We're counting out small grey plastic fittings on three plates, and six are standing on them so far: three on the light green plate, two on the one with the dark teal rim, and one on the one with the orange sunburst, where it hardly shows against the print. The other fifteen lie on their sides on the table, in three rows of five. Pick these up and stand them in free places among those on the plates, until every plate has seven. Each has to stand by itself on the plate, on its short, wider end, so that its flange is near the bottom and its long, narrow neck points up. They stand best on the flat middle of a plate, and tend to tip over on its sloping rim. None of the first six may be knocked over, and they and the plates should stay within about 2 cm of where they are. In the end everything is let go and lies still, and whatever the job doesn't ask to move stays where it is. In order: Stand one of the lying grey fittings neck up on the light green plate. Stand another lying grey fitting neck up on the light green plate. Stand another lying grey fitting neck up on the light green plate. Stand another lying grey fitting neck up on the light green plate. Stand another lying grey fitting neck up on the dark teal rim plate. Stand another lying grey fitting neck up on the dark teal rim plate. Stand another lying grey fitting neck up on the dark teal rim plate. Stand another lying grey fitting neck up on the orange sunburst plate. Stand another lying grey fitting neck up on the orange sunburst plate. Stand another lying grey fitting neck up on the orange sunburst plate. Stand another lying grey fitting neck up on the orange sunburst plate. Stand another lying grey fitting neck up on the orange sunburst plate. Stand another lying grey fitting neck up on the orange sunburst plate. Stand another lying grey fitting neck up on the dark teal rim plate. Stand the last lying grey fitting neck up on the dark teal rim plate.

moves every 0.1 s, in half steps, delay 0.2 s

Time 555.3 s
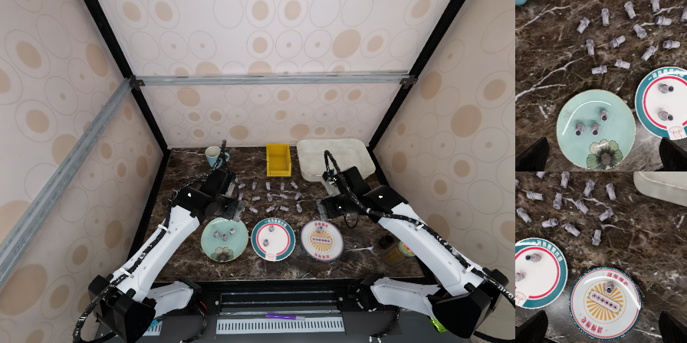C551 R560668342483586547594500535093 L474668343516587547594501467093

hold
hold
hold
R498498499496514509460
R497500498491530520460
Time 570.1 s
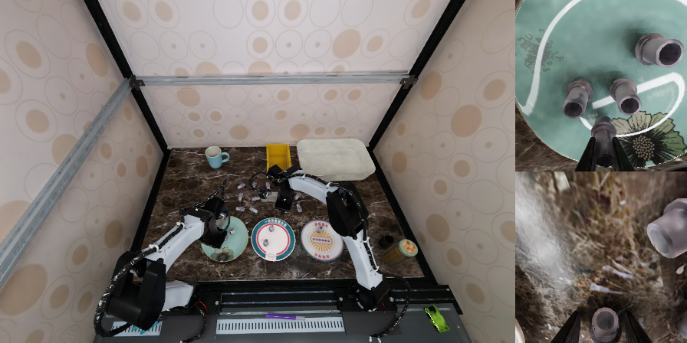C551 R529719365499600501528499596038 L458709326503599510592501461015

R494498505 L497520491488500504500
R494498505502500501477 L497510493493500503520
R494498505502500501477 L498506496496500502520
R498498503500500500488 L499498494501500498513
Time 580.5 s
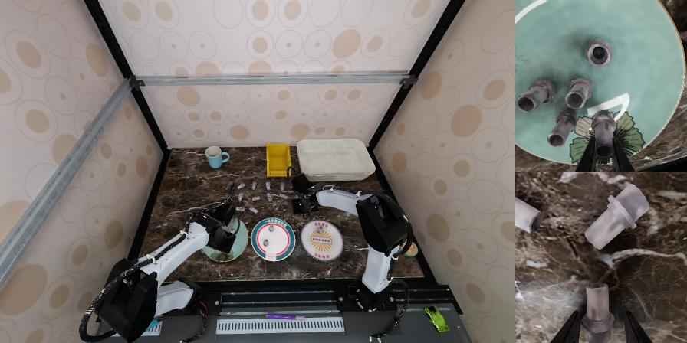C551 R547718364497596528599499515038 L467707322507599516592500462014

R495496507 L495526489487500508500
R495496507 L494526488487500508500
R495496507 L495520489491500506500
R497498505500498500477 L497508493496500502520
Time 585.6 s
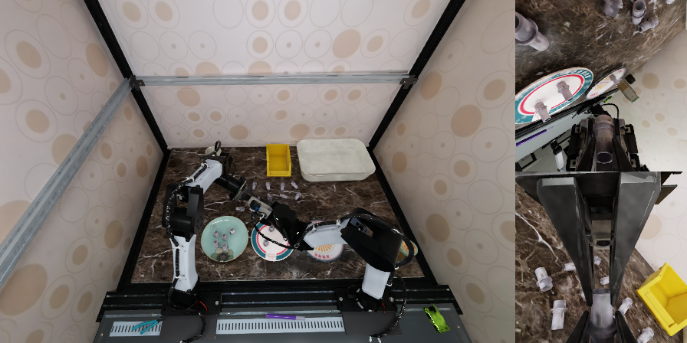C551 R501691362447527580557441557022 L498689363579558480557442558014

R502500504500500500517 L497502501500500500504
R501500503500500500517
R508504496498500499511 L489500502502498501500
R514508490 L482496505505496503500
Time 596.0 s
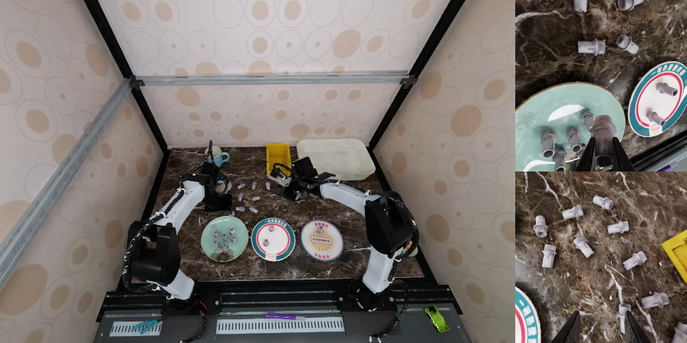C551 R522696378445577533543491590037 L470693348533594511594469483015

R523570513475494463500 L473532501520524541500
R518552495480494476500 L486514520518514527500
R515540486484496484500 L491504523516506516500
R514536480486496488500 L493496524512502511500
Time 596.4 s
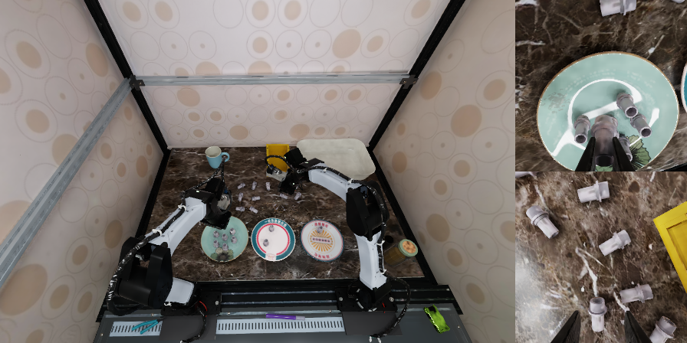C551 R526704386463589526541491591037 L464700340512598515593494465015

R510532482488496492500 L494494523512500508500
R507530486488498492500 L495494521510500507500
R507530486490498493500 L498494520511498505500
R505526489490498493500 L500494517509498504500
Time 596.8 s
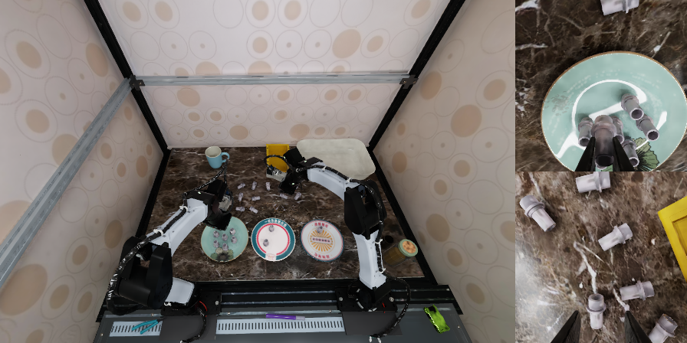C551 R527705385465591523540492591037 L463700340509598517593498462015

R505520493493498495500 L501494513506498502500
R502508497 L500496507
L499496504
R499496502 L501496503
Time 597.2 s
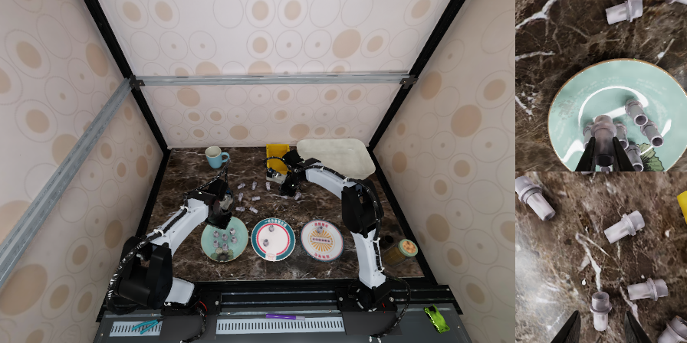C551 R528709384468593519539495592037 L463700342507598520592501462015

R499496502
R499496502 L501498503
R499496502
R499496502
R499496502
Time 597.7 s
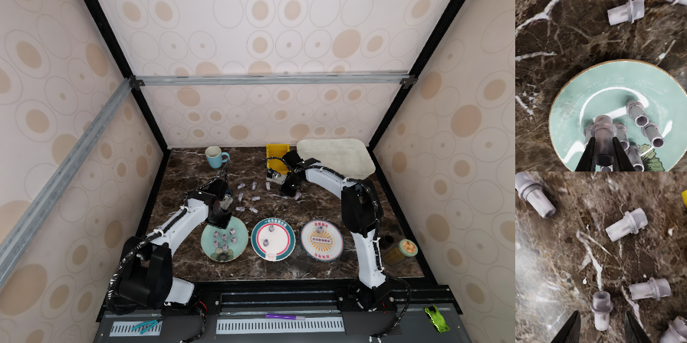C551 R528709383468593519539495592037 L463700342507598521593502462015

R499496502
R499496502
R499496502
R499496502
hold
R499508502499500502500 L502520501492502504500
R499518502497500501500 L501540503484500506500
R497530501494500498500 L501554503478500507500
R497542501492500497500 L500558500475500507500
R498548499491500496500 L499536497485500504500
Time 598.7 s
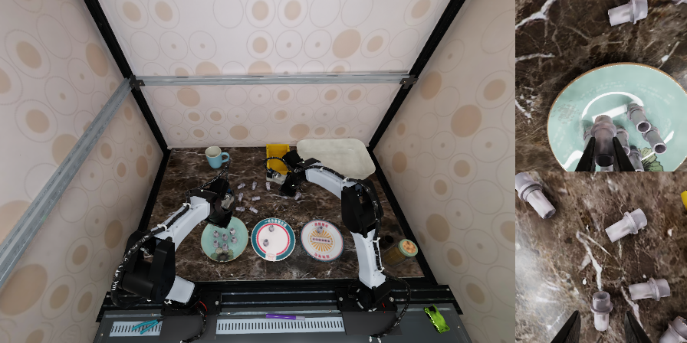C551 R528709384468593519539495592037 L464703343505598517593501463015

R501550496491500496500 L499516497493500503500
R502538497492500497500 L499504494
R500530500 L499502494
R500522500 L497502493
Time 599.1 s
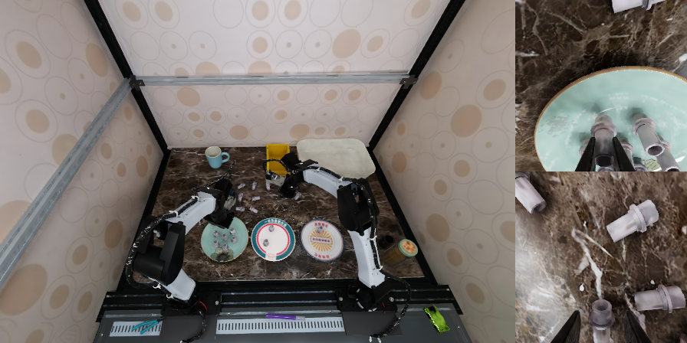C551 R528714384470594516539497592037 L464709344503600509593501462015

R500518500 L497502493
R498516499 L497512491493500503500
R499518497 L496522488488500504500
R499518497 L495524487488500504500
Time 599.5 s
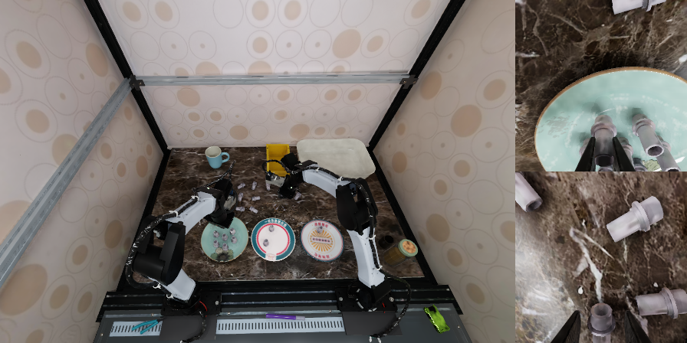C551 R528715384470594515539497592037 L464709344503599510593501463015

R499518497 L495524487488500504500
R499516497496500499478 L495512489492500502520
R499510497496500499478 L497508491494500501520
R498502499497500501488 L498500492497502501513
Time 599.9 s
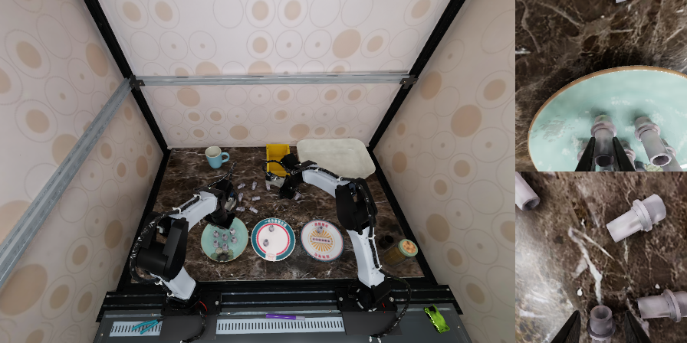C551 R528716384470594515539497592037 L464711343502600506593500463015

R499500497498500499494 L498492492500502500500
R501490496500500500494 L497484491503502499500
R502482494502500501494 L496476492507500497500
R487456476493512514504 L499458494515502496500
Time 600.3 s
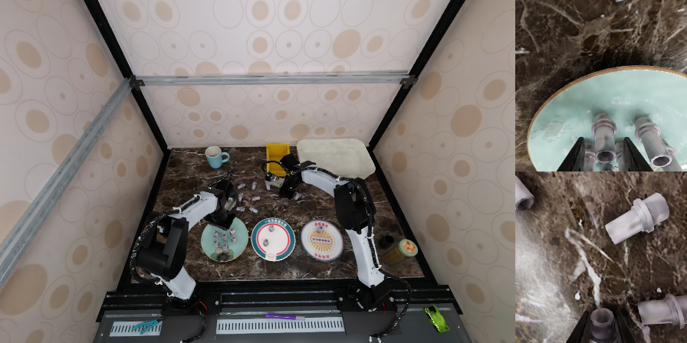C551 R528717384470594515539498592021 L464711343502600506593500463033

R471430458483522525500 L501444496522504496500
R454406444462544541500 L513424514543512501500
R444386437445562554500 L522408535562520509500
R430378432425574560500 L548404540579530516514
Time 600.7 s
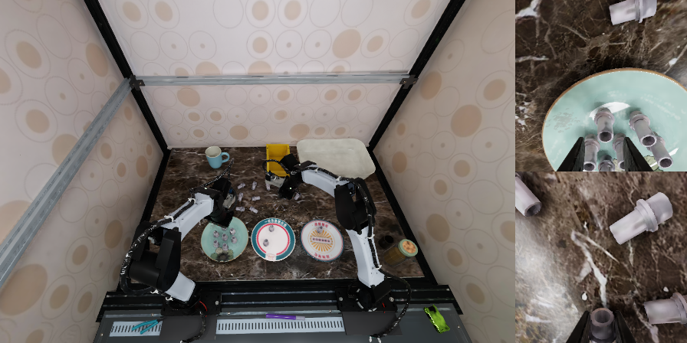C551 R526716382467594512544505590021 L464704345505598517593502462033

R424378430410578559500 L564406542589536523514
R420384430395578554500 L583412538592534525508
R420394425384574548500 L595408542597530526500
R422412426379564538500 L608420541592522525500
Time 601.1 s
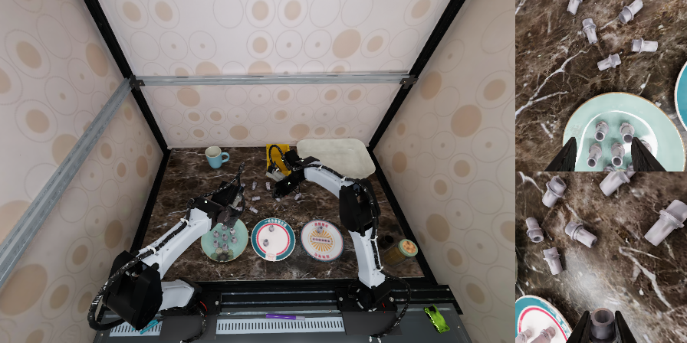C551 R517704375446584497565544562021 L473690348506586550584523451046

R425434426377554529500 L617432535586516523500
R434460434387540519500 L607462535570506522500
R446478441396530513500 L591488537557496523500
R464486458421520509500 L553508536540490520500
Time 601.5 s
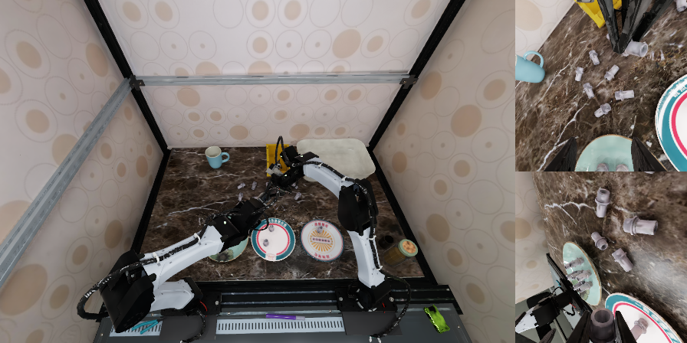C551 R507693369429568482566573515021 L491682349510564576570549449047

R477486470442516506500 L529512535530488516500
R488480479462508505500 L506502543520484509500
R490478483477504506500 L497500549515484506500
R492482487487502505500 L499490540512488501500
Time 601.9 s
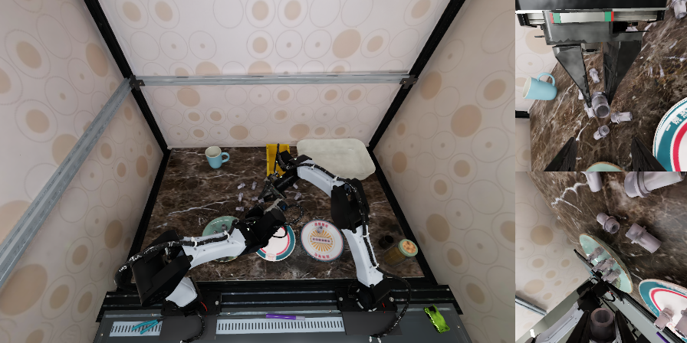C551 R501693364423555467563573473021 L502688353502551586560568458047

R495488487489500505500 L498484528511492498500
R495490487492500504500 L500480517511494498500
R495490487492498504500 L501480513509496497500
R496492488495498504500 L502482511508496498500
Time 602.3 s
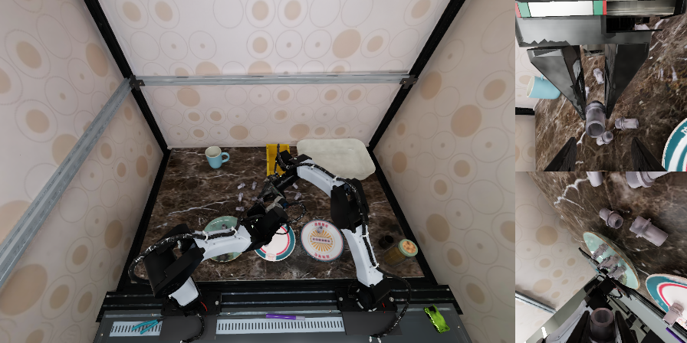C551 R501692363422552466562572468021 L502690356498549587560570461047

R498494489 L502484511508496498500
R498498492 L502486511508496498500
R499500494 L500492507
hold
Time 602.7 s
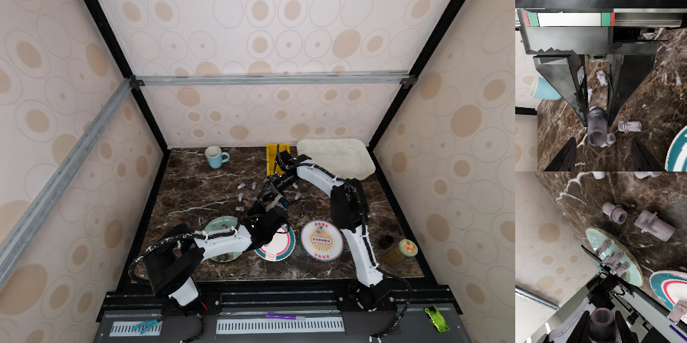C551 R500691362421550464561572467021 L503688357497547588560571464047

hold
hold
L498504499
L498504499
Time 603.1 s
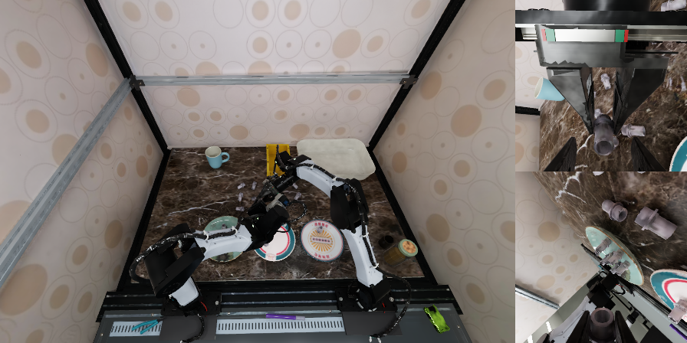C551 R500691362421550463561572466021 L503687358497545589561572466047

L498504499
L498504499
L499504497
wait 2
L498504499497500501462
L499502497497500501462
L499502497497500501479
L498502499497500501495
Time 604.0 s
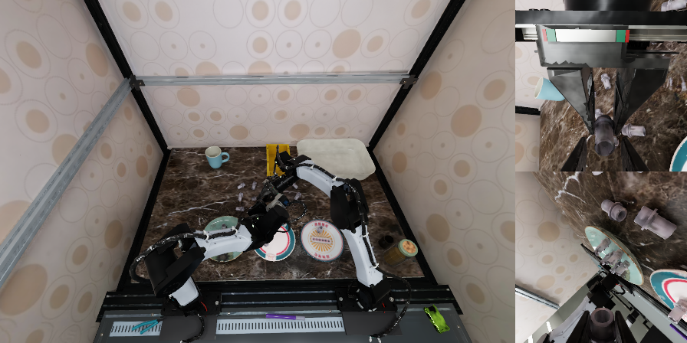C551 R500691362421550463561572466021 L503687358497545589561572466022

L498502499498500499495
L498502499498500499495
L498502499497500501504
hold
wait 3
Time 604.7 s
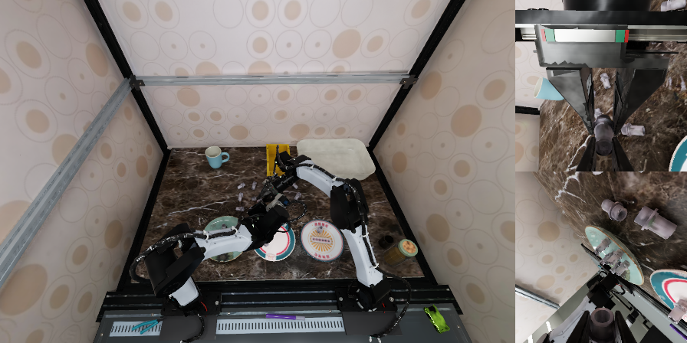C551 R500691362421550463561572466021 L503687358496545589561571466014

R502498501500500500517
R502498501500500500517
R506502512503502499511 L503496495501502498500
R510504524507504500500 L510490490503504495500
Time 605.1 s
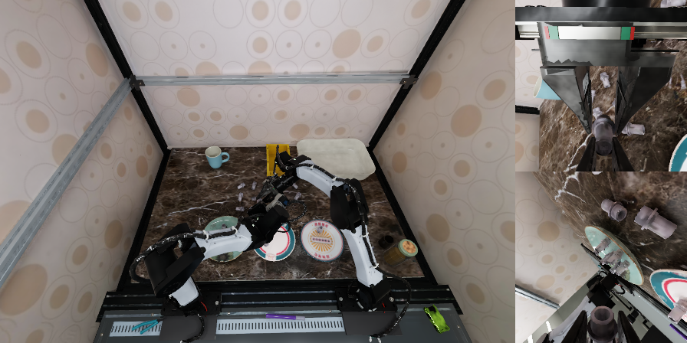C551 R500691362421550463561572467032 L502688358496546589561572465014

R526514550532502496500 L520498468494514491500
R537522572555500492500 L526508448485520487500
R557524593583494485500 L531508427470526477500
R569516604605490478500 L533508418460528467500
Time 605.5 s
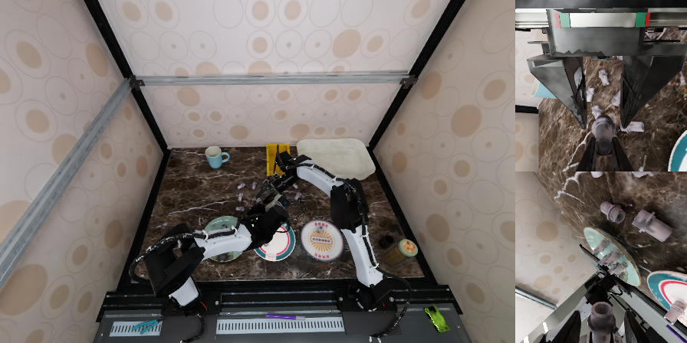C551 R501692363422552465562573471037 L502688357497548587560570463014

R585506610619484468500 L532510415447524464500
R596492618629480461500 L534514409440522463500
R609488631630476449500 L538522410432518468500
R620496639628476438500 L542520412428514470500
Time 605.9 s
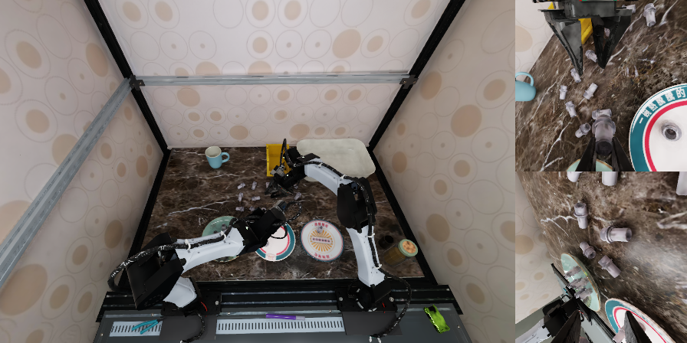C551 R512697374430570487570571506037 L506689347514563576564552444014

R624508637615478429500 L541516424431506474500
R625518628602480423500 L538520434433502480500
R611520611583482429500 L531530451440498488500
R595520595568484433500 L526538462447496495500
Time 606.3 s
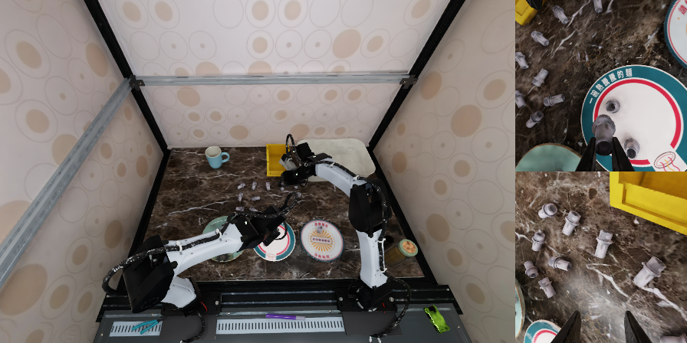C551 R528700388451585521581535547037 L511691336528581551567522429014

R564514573550486449500 L520534475460496499500
R538512553538490463500 L518524488472496498500
R521506539525496478500 L515512493484498499500
R516506530516500487500 L511504495492500497500
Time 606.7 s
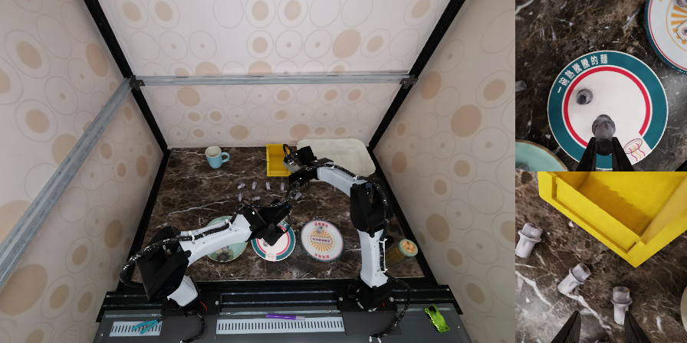C551 R541707397473588539579496561037 L514696332528591531570503428014

R509498528515504493500 L511500495
R506498526512506496500 L511498498
R505498525511506498500 L510498500
R504498522510506500500 L510498500
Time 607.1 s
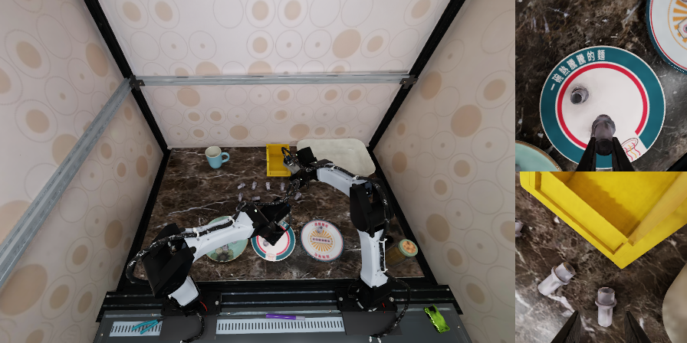C551 R543708398478588543576488564037 L515697331527592527571500430014

R502500518507506500500 L509498501
R502504511 L507498500
R503506507 L506498502
R501508503 L504500501
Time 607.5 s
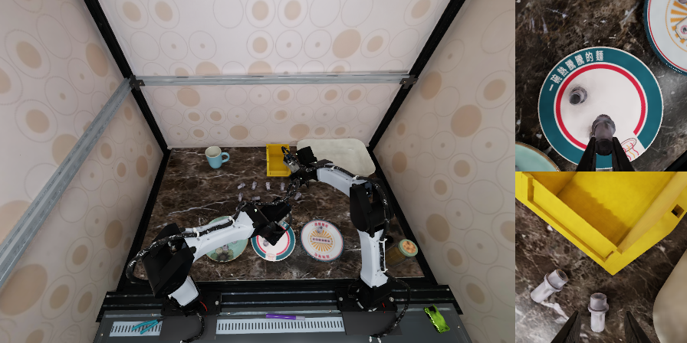C551 R543707401479586547577484562037 L515697331528592527571499430014

R500508500
R501510498
R501508498
R501504498
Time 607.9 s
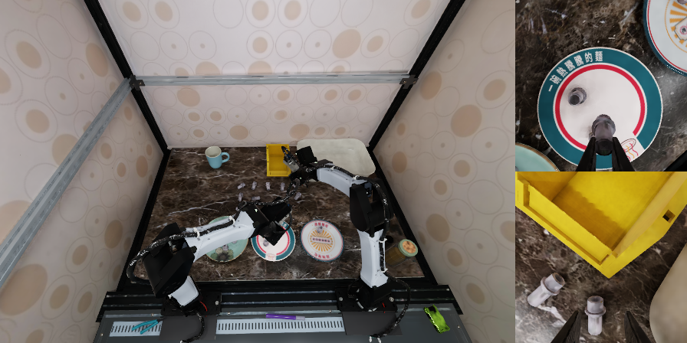C551 R543707402480585548578484561037 L515697331528592526571499430014

hold
hold
hold
hold
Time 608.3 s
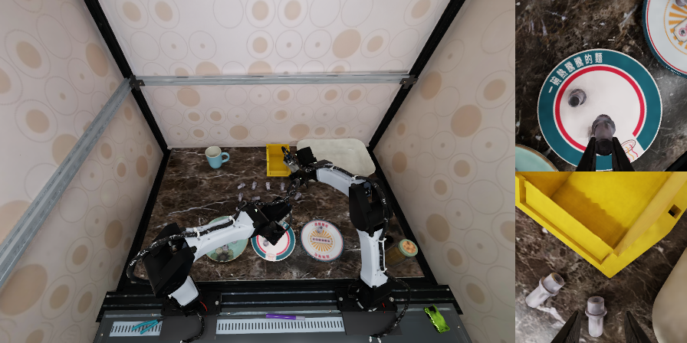C551 R544708402480586548578484561037 L516697331528592527571499430014

hold
R498510499497500501500 L499520502495500507500
R497522498496500499500 L501540503492500512500
R495532497493500500500 L502554504490500515500
R497538498491500499500 L501554503490500515500
R496532499493500500500 L501530503494500508500
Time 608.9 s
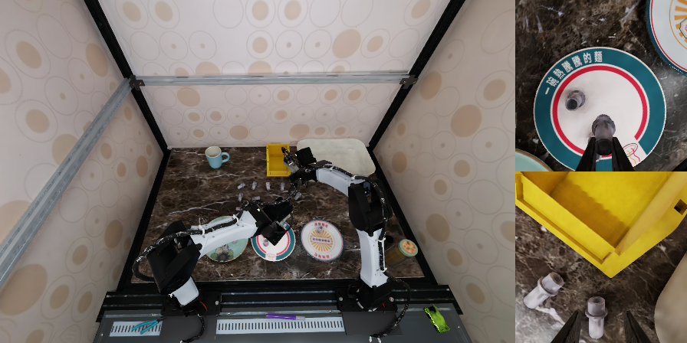C551 R544710401481586546578485561037 L516701332525594524571499429014

R496524502496500499500 L502508504
R494510505 L503494502
R493502507 L503492502
R492496509 L500496500
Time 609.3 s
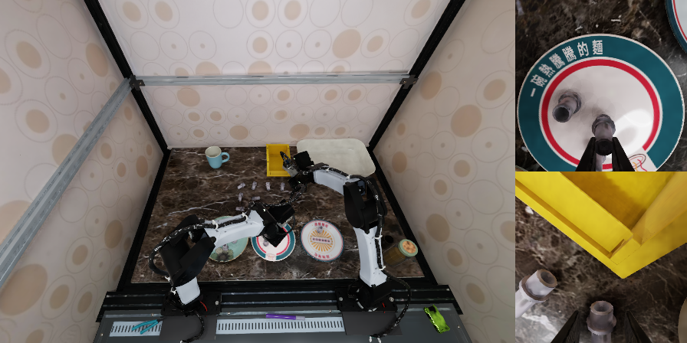C551 R544717400482589542578487561037 L516707332520596521571500429014

R492496509
R494496508 L497508498498500503500
R493496507 L495518497495500507500
R493496507 L495520497495500507500
R493496507 L493522495495500507500
R494496505500500500478 L493514495497500505520
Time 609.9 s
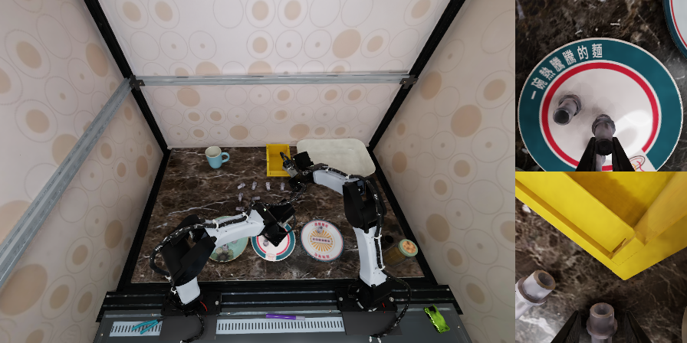C551 R544717400482589542578487561037 L517707332520596521571501429014

R495496504499500502478 L493508495498500503520
R497496501499500502488 L495500497499500502514
R499496494497500501494 L495492497500500500500
R499488494500498500494 L493484495501500498500
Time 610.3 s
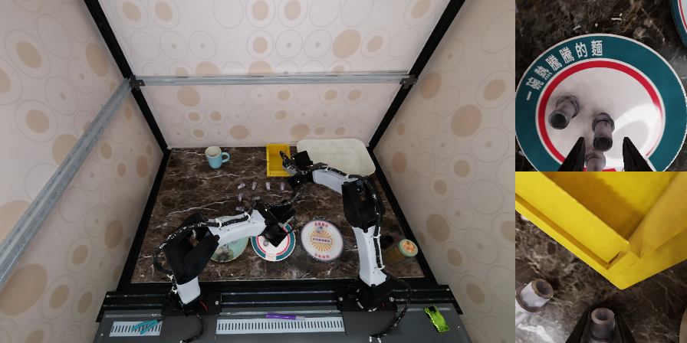C551 R543717402482589543578487561022 L516709332519596520571501429033

R499478494502498501494 L493478495503500495500
R486462468493500514504 L496456499507500490500
R473446437483502525500 L498436503513500485500
R465420407463512547500 L512404532539504479500
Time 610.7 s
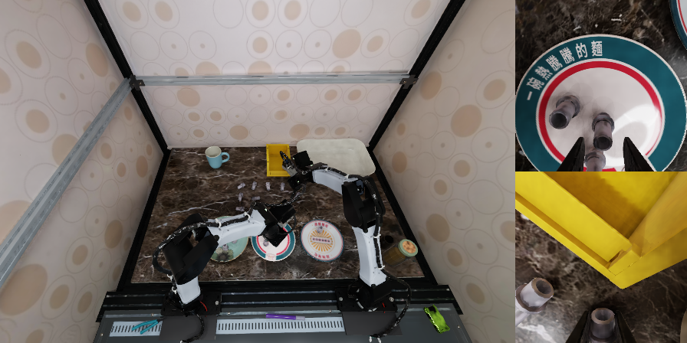C551 R543717401482589542578487561022 L517708332520596520571501429033

R462396391447520563500 L527382560565508477500
R462384386433530573500 L534382567586512482514
R463386377419536575500 L537390562596512488514
R470398379405540570500 L537406555599508498508
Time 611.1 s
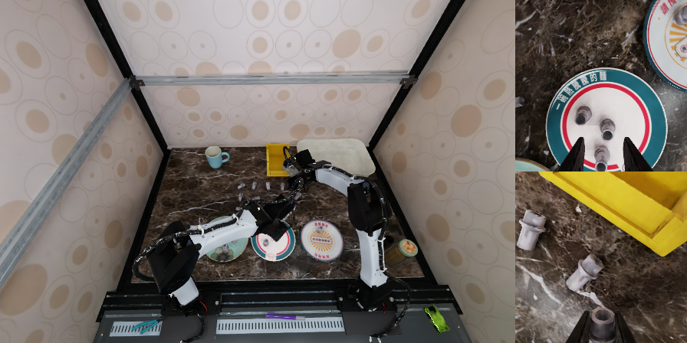C551 R539712392469590531581508558022 L519696336529590533570503428033

R470402379398540566500 L539408559604500501500
R469414386398538559500 L539424563598488507500
R472424393397536553500 L539438563591480509500
R478436412407532543500 L534474560574474512500
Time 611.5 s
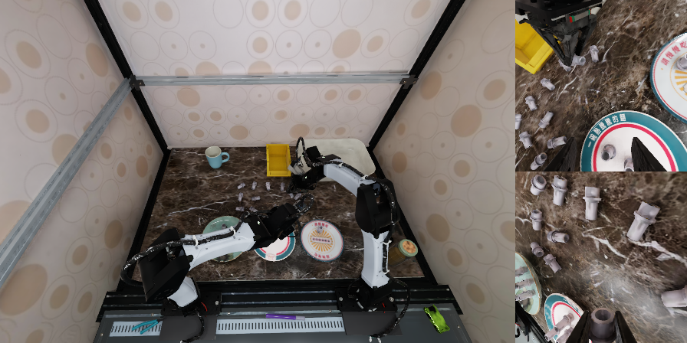C551 R534700378444583504580553529022 L525685342536568564562533429047

R486450429416528534500 L523502555559472517500
R494468449434522525500 L507514546541474514500
R500484466447516517500 L500514539530476509500
R502492480465510512500 L494504540520480502500
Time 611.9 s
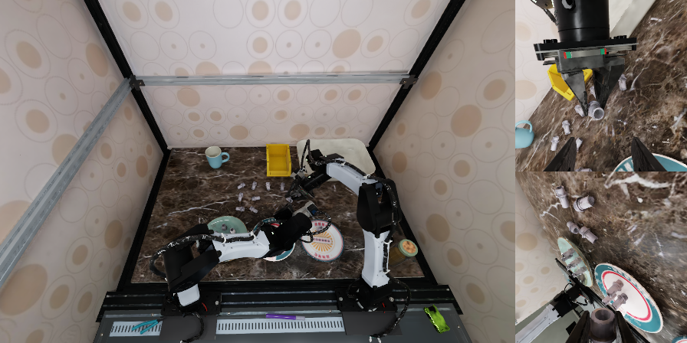C551 R530692365426565481568572485022 L533684351526542587560564452047

R503494485476506510500 L491500545516482499500
R504490488484504509500 L492490536511486495500
R502488490488502506500 L492484526509488494500
R504490491491502506500 L495482514507490493500
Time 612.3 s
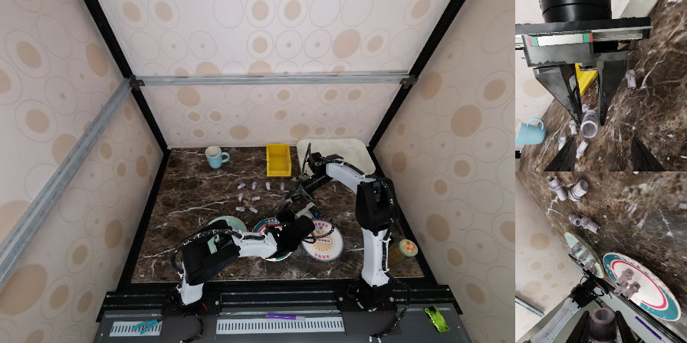C551 R530692363423559476564571471022 L533690355518536591557571460047

R503490492491502506500 L499484509507492493500
R503492492492502504500 L497486508506494495500
R502496494495500504500 L497490505505494496500
R501498496 L497492505505496496500
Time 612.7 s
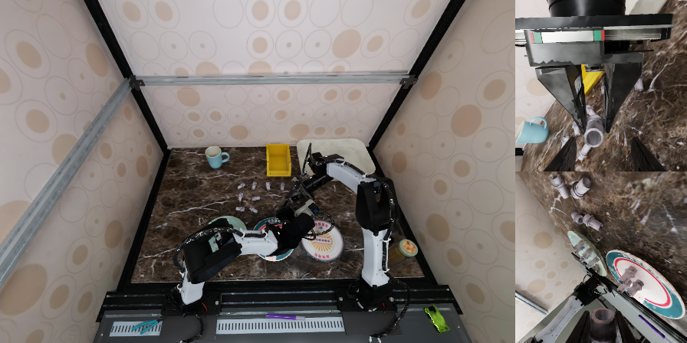C551 R530691363422558475563572469022 L533689357516535592559572462047

L498494503
hold
hold
L498504499
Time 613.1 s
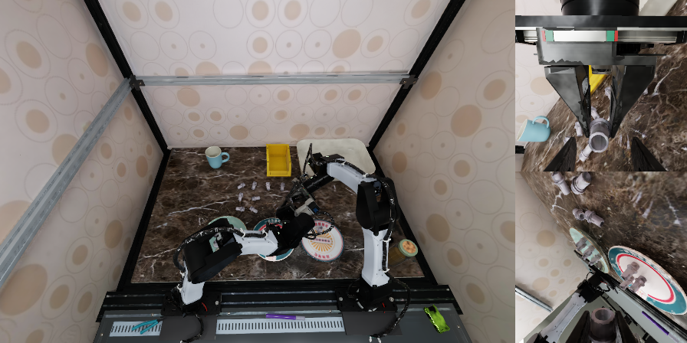C551 R530690362421555474561572466022 L533687358515532593561571465047

L498506499
L498506499
L498504499
L498504499
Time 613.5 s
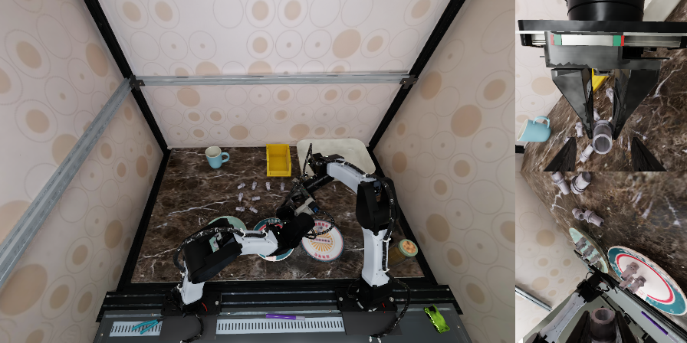C551 R530690362421555474561572467022 L533687358515532594562571466047

L498504499
L498504499
L498504499
L498504499497500501462
L498504499497500501462
L498504499497500501479
L499504497497500501495
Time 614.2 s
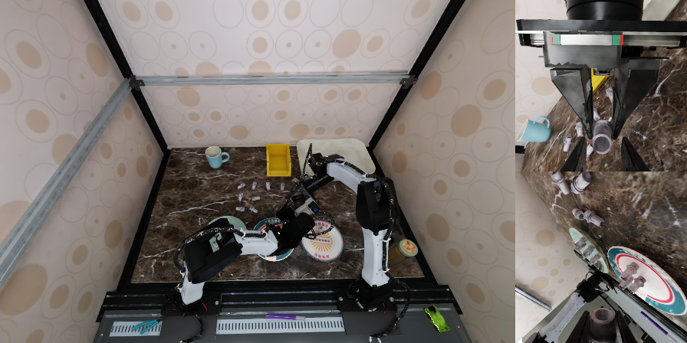C551 R530690362421556474561572467022 L533687358515532594561571466022

L499504497497500501495
L499504497497500501495
L499504497497500501504
hold
hold
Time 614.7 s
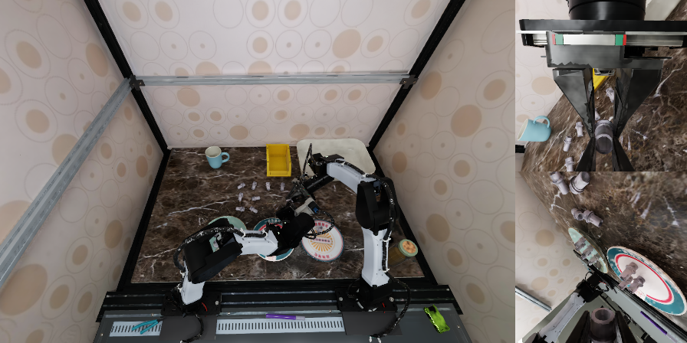C551 R530691362421556474562572467022 L533687358515532594562571466015

hold
hold
R500498500500500500517
R500498500500500500517
